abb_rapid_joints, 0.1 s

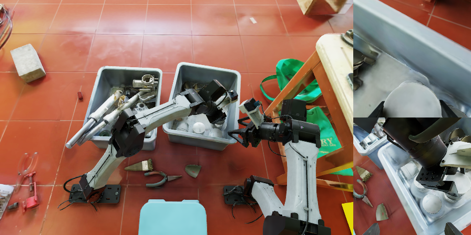R joints -13 54 58 -73 -49 -48, 196 -225 239, 40 69 -61, 75 -63 -22, 71. L joints -55 135 122 -39 8 9, 323 -203 113, 22 -57 -79, -93 -37 1, 55. Camera -121 -12 903, 47 0 -88, 1 -100 1
T_ROB_R: MoveAbsJ [-13.0,54.2,58.1,-73.3,-49.1,-48.0], vmax, fine, tool0;
T_ROB_R: g_MoveTo 70.8;
T_ROB_L: MoveAbsJ [-55.3,135.2,121.7,-39.4,8.0,9.5], vmax, fine, tool0;
T_ROB_L: g_MoveTo 55.3;

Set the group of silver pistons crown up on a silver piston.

T_ROB_R: MoveAbsJ [-12.9,54.8,57.8,-74.0,-47.1,-47.5], vmax, fine, tool0;
T_ROB_R: g_MoveTo 71.9;
T_ROB_L: MoveAbsJ [-55.4,134.9,121.7,-38.5,7.4,9.3], vmax, fine, tool0;
T_ROB_L: g_MoveTo 14.0;
